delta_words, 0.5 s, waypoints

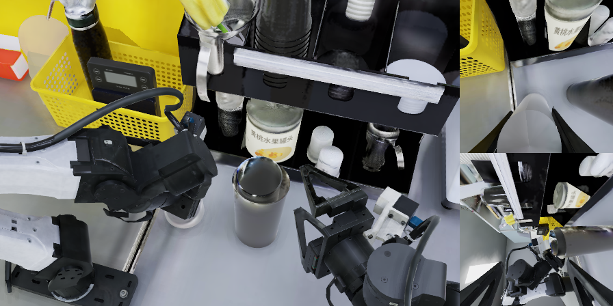R 99 542 326, -42 10 90, 2 99 -10, 91. L -76 669 425, 23 80 56, 90 4 -44, 54. Camera 770, 0 81 59, 100 0 0

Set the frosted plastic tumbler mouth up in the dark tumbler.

R right 6 up 14 away 6 cw 1 tipleft 4 open 1 L up 84 away 2 tipaway 4 ccw 2 tipright 15 close 11
